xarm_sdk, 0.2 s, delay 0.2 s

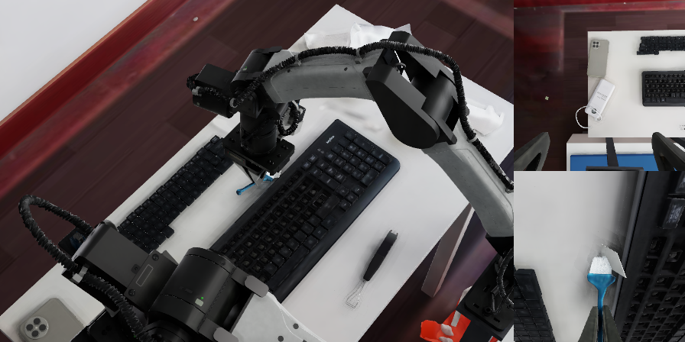R 422 -113 43, -4 7 -100, -100 -7 4, 5. L 279 276 355, 47 1 -88, -1 -100 -2, 94. Camera -56 451 1204, 35 -41 -84, -76 -65 0
right.set_servo_cartesian([421.7, -113.3, 42.9, 177.8, 3.9, -86.2])
right.set_gripper_position(45)
left.set_servo_cartesian([279.5, 276.5, 355.5, -178.8, -28.2, -0.9])
left.set_gripper_position(850)

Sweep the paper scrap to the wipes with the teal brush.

right.set_servo_cartesian([416.7, -120.8, 46.1, 179.1, 4.1, -85.6])
right.set_gripper_position(0)
left.set_servo_cartesian([279.4, 276.4, 355.6, -178.9, -28.2, -0.9])
